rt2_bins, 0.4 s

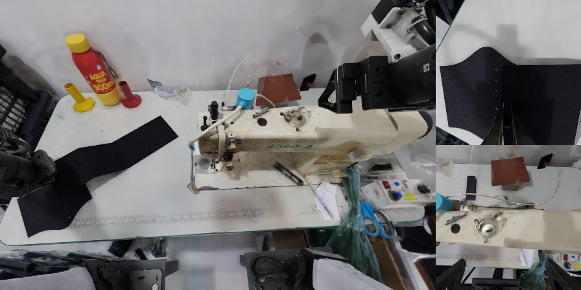R 270 -252 322, 49 1 -87, 2 -100 1, 92. L 252 405 69, 20 14 -97, 60 -80 1, 9. Camera 62 -6 552, 49 -6 -87, -6 -100 3

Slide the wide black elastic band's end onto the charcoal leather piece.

0 128 128 128 128 128 128 0 124 133 109 128 128 128 255
